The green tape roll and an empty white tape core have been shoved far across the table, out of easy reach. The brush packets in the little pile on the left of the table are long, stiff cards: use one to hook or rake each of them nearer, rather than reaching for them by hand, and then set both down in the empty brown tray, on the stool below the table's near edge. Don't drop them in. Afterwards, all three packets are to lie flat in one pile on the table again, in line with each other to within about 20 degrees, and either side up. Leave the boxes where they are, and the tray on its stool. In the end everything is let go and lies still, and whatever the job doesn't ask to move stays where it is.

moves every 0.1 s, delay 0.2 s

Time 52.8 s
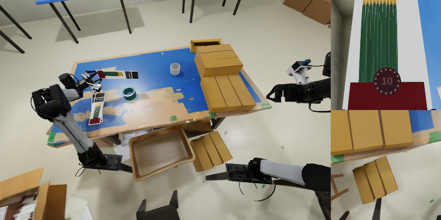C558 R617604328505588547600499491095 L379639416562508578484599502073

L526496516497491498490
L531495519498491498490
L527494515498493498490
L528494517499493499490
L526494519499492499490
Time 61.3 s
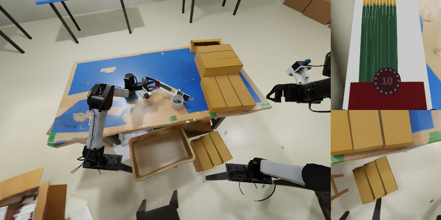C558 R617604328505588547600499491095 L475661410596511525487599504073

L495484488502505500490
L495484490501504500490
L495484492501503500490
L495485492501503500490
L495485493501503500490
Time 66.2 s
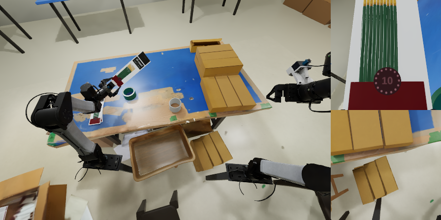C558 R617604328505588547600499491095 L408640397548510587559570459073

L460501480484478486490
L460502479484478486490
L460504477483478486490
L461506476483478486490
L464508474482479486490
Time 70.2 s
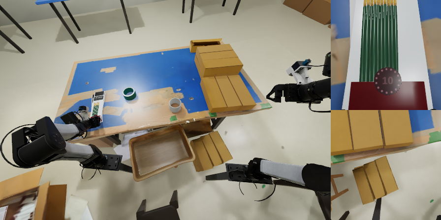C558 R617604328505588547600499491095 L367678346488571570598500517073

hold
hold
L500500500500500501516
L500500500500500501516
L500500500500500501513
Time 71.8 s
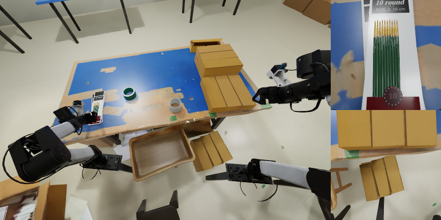C558 R605610331499589545600500502088 L365666349484568572598504518088

R475508512503498500494 L513478513495500498500
R472510513503498500494 L518484516493500497500
R463515514502495500500 L523482523493501497500
R471514513501497500500 L515486518494499498500
R473514515501498500493 L515489516494498498500
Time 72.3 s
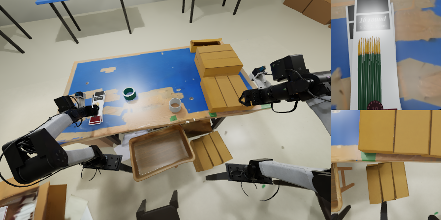C558 R589615334494589545599500513080 L372656357490572569599503511088

R471514515502497499493 L519490516493499498500
R463517515502495499500 L525487522492501498500
R471515513501497499500 L518488518494500498500
R472514514502497500494 L519491515493499498491
R470514515502497500494 L523496513492500499491
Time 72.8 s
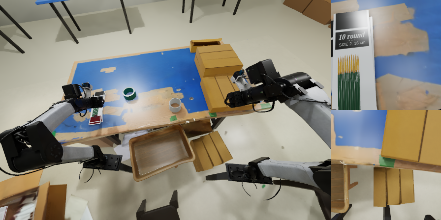C558 R575621337490589544597500523073 L381651367493576565600503506088

R462517515502495500500 L530495517491501499495
R469515513501496500500 L525494514493501499500
R470514514501496500494 L523496512493500499491
R469514514502496500494 L525499510492500499491
R461515515502494500500 L531500513491501499495
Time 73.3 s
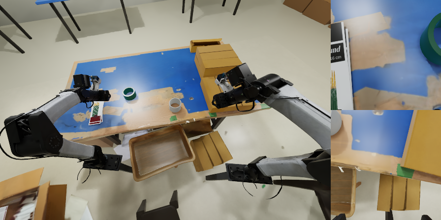C558 R563627341486589542595500531068 L391649374497580560600503500079

R467511514502495500500 L527499510493501499500
R467508516503496501494 L526499509493501499489
R465505518504495502494 L527500508492501500489
R458506519505494502500 L532501512491501500494
R465505515504495502500 L527502508492501500500
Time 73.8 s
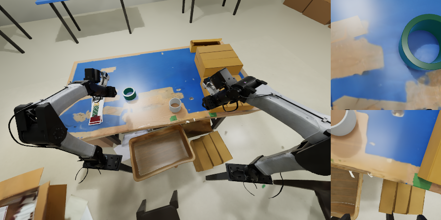C558 R550635344484591539592500539058 L402649381501584554600503495063

R465507515503495501494 L525502507492501500490
R463506516503494502494 L526503507491501500490
R457508518503493502500 L532502511491502500495
R464508513503494501500 L528502507492501500500
R464509512503493501494 L527503504491501500490
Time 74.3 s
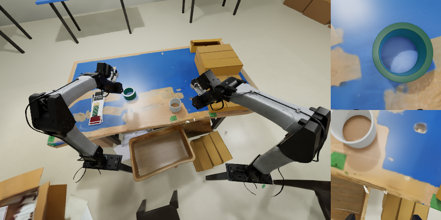C558 R537640348480590538588500547052 L415650387503588547599502489051

R462509513503492502494 L527503505490501501490
R457509515503491502500 L530503509490502501494
R463509513502492501500 L526504505491502501500
R467508510502493501494 L513505496492500501500
R471506508502493501494 L502503492494498501500
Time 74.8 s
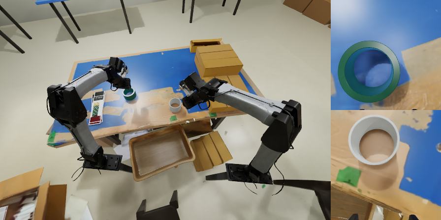C558 R523645353477590537584500554046 L428650394507591541599501483041

R473505508502494502500 L499501492495498500500
R475505507501494501500 L499500495496498500500
R478504506501495501500 L499499496497498500500
R481503504501495501500 L500499497497498500500
R485504502500496500500 L499500497
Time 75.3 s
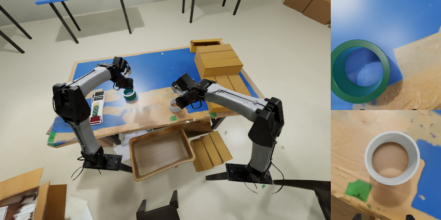C558 R515649356474590536581500559041 L431651393506593537598501482041

R485504502500496500500 L499501497
R485504502500496500500 L499502498
R487506501500496500500
R489505499500496500500
R491504499500497500500
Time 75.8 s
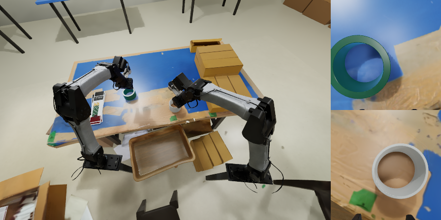C558 R510649357472589536579500561041 L430651392506594535599500484041

R492502500
R493502500
R493502500
R493502500
R494501501
R496500501
R498499501
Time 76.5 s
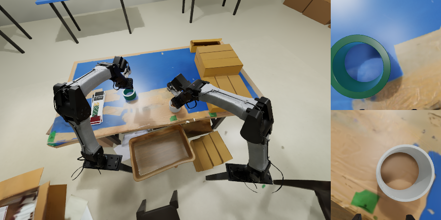C558 R509651357472589535578500562041 L430651392506594535599500484041

hold
hold
R491508509 L502511510498500501500
R482517517500499500500 L504522519495500501500
R476525522 L505532524491500502500
R481534517 L502540515490501502500
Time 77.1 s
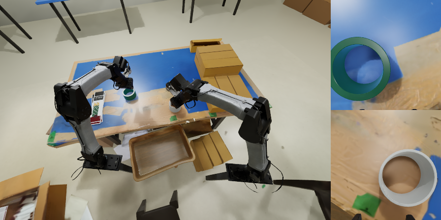C558 R506651359471589536577500563041 L431652395506593535599500484041

R488534510 L500538504491501502500
R493528505 L498531498494501501500
R494517504 L498520499496500500500
R496514503 L498519500
R498515501 L498519499
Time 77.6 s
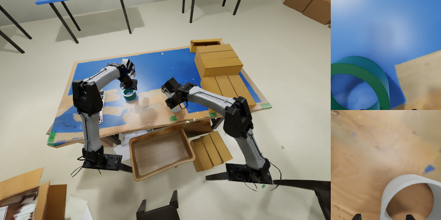C558 R500664364472590534577500564041 L433665401504596527599501484041

R500518500 L498520499
R502522497 L497520497
R503523496498500498500 L497521496
R503522496498500498500 L497520496
R503521496 L497519496
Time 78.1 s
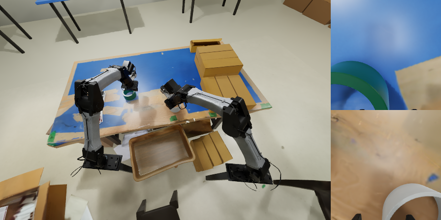C558 R498666366470588536577500564041 L433669402504596527599501483041

R504520496 L497519497
R504518496498500498500 L497517496
R504515496498500498500 L497514496
R504513496498500498500 L496512495
R504512495498500498500 L497510495
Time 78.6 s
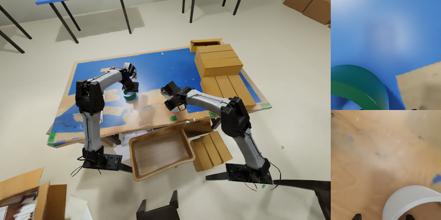C558 R498669366470588537577500564041 L433672402504596528599501483041

R505512495497500498500 L497510494
R504510495497500498500 L497511494
R503507497 L497509495
R503504498 L498506497
R502502498 L499502499
